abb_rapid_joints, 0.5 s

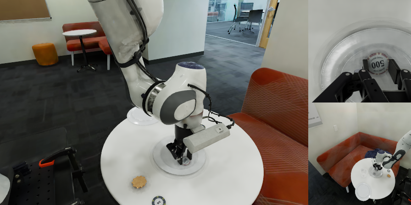R joints -23 46 14 -117 -28 160 -78, 557 -63 16, 0 0 -100, -100 1 0, 38. Camera 279 -407 509, 38 77 -51, 88 -46 -5
MoveAbsJ [-23.3,45.5,13.6,-117.4,-28.1,159.8,-78.3], vmax, fine, tool0;
g_MoveTo 37.8;

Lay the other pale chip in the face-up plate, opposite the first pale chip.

MoveAbsJ [-23.5,45.1,13.7,-117.9,-28.0,159.8,-78.6], vmax, fine, tool0;
g_MoveTo 20.0;
